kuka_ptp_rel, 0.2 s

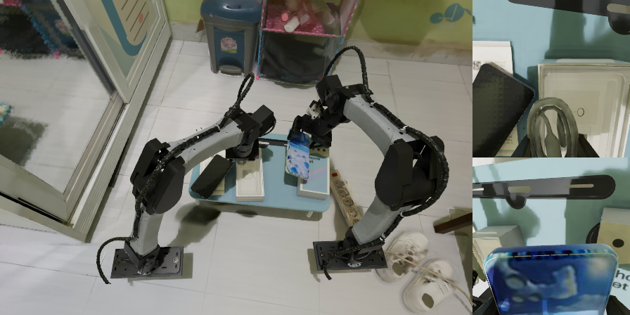R joints 10 102 83 -64 -22 24, 338 -185 338, 5 39 -92, -20 -90 -39, 83. L joints -48 118 100 -65 -10 -46, 307 14 302, 21 3 -98, -2 -100 -4, 37. Camera -115 42 1061, 48 -1 -87, -3 -100 0

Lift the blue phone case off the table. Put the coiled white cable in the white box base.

R: PTP_REL {A1 -2.42, A2 -1.15, A3 -2.65, A4 2.86, A5 -5.84, A6 -0.73}
R: GRIP(72.4)
L: PTP_REL {A1 -3.41, A2 -0.78, A3 -2.21, A4 1.32, A5 0.31, A6 1.01}
L: GRIP(25.8)
